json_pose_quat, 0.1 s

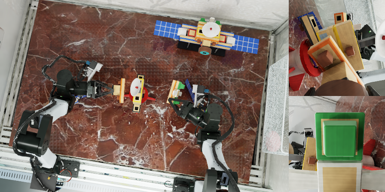R 336 -143 147, 44 87 -22, 16 -32 -93, 31. L 341 107 151, 10 -99 -4, -29 -7 96, 51. Camera 126 -62 1361, 17 3 -98, 15 -99 0
{"right": {"position": [0.336, -0.143, 0.147], "rotation": [0.578, -0.779, 0.067, -0.233], "gripper": 0.031}, "left": {"position": [0.341, 0.107, 0.151], "rotation": [0.679, 0.718, -0.071, 0.135], "gripper": 0.051}}

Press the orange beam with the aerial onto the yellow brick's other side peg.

{"right": {"position": [0.324, -0.109, 0.167], "rotation": [0.687, -0.712, 0.074, -0.125], "gripper": 0.000}, "left": {"position": [0.345, 0.103, 0.166], "rotation": [0.683, 0.687, -0.170, 0.182], "gripper": 0.011}}
